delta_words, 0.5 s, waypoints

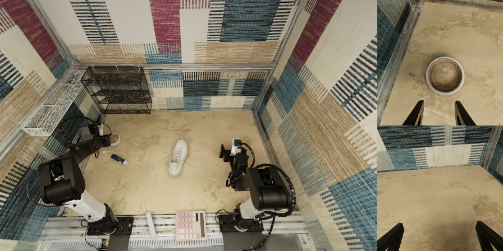R 235 786 482, 1 25 97, 100 5 -2, 93. L -504 789 534, -15 74 66, 98 2 20, 41. Camera 884, -1 78 63, 100 1 0

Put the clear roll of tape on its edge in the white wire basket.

L left 31 down 10 away 7 tipnear 9 cw 2 tipright 3 close 1
